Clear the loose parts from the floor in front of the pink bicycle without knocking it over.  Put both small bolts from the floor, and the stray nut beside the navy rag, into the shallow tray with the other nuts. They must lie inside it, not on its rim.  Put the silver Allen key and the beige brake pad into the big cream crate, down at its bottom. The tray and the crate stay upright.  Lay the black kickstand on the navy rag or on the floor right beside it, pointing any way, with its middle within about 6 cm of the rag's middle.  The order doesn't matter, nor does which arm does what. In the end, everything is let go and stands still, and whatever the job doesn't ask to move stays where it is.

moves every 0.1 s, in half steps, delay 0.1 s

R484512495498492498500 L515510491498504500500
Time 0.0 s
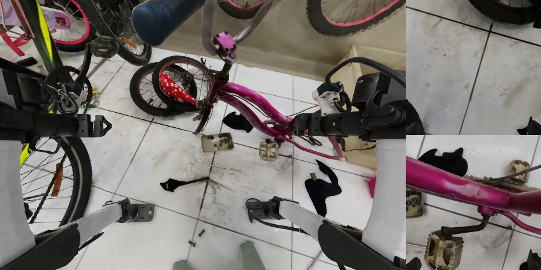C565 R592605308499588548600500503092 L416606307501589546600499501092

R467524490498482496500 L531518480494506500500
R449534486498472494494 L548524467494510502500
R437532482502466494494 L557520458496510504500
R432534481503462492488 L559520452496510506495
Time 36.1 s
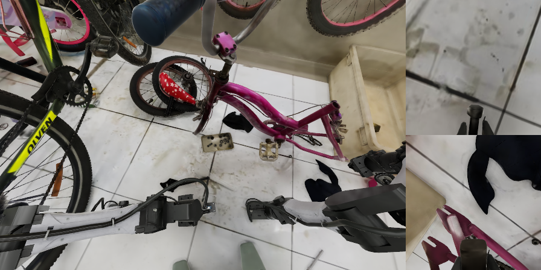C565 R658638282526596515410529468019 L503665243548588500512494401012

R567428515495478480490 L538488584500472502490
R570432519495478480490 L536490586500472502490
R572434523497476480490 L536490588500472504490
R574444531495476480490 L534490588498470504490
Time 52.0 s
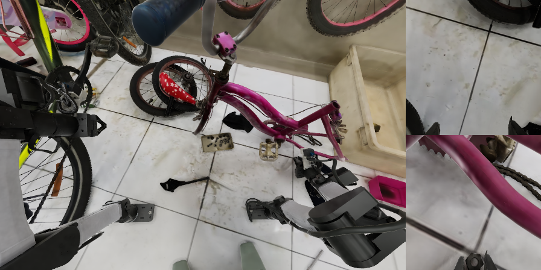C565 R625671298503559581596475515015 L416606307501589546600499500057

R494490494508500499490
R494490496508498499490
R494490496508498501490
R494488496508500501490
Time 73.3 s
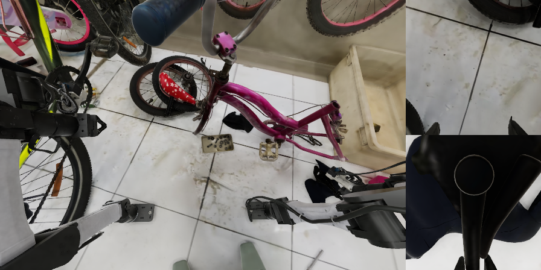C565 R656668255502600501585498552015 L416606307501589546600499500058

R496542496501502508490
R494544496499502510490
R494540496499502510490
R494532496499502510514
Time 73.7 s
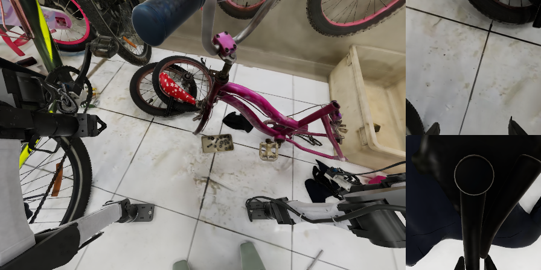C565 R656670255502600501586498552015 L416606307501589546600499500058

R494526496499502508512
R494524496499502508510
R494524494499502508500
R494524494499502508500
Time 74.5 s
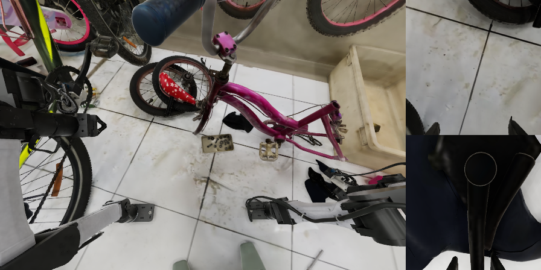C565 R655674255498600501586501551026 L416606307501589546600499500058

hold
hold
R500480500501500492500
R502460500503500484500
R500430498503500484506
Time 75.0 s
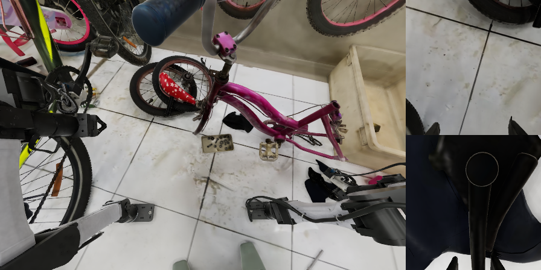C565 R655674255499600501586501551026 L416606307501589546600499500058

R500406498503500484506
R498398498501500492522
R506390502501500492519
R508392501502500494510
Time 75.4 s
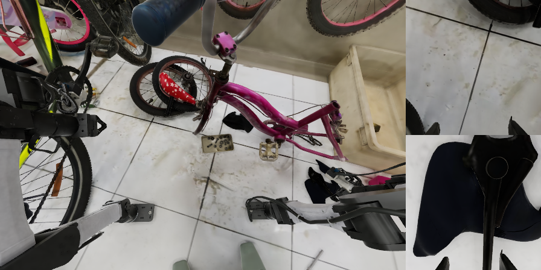C565 R651664254498600501586501551046 L416606307501589546600499500058

R508398501502500494500
R510416501501500492500
R510432501501500490500
R510450501501500490500
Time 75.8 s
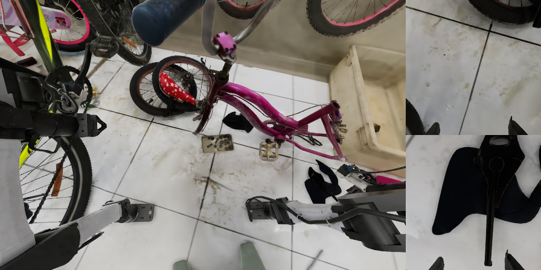C565 R650652253494600500586505551051 L416606307501589546600499500058

R512462503501500490500
R512468503501500490500
R510470501501500490500
R510470501501500490500
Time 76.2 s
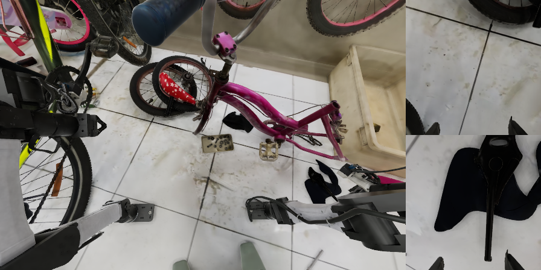C565 R650650253494600500586505551051 L416606307501589546600499500058

R510470503501500490500
R510476501501500490500
R506482502501500492500
R502492500
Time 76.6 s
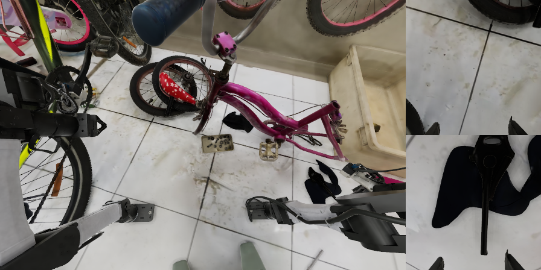C565 R651647254498600501586502551051 L416606307501589546600499500058

hold
hold
hold
hold
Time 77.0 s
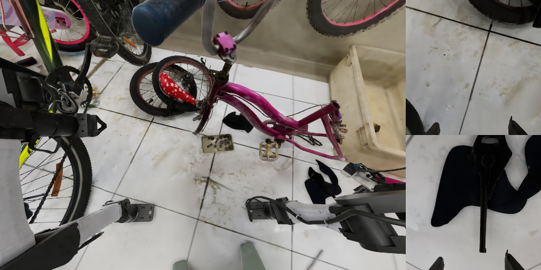C565 R651647254499600501586501551051 L416606307501589546600499500058

hold
hold
hold
hold
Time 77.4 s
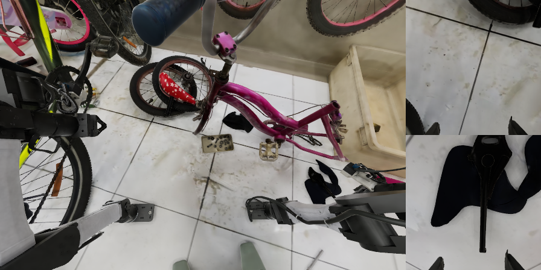C565 R651647254499600501586501551051 L416606307501589546600499500058

hold
hold
hold
hold
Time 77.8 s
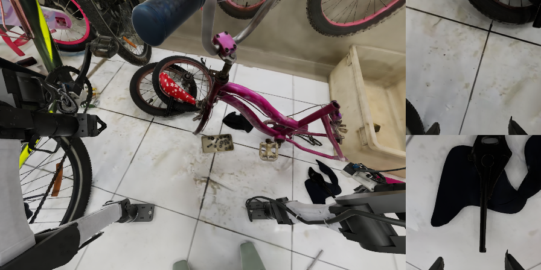C565 R651647254499600501586500551051 L416606307501589546600499500058

hold
hold
hold
hold
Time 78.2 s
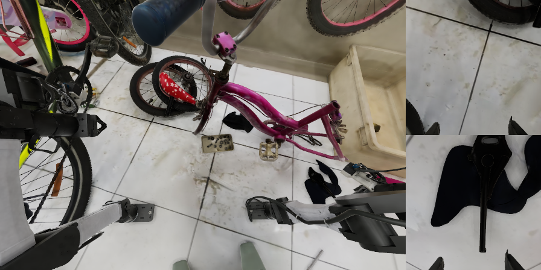C565 R651647254499600501586500551051 L416606307501589546600499500058

done
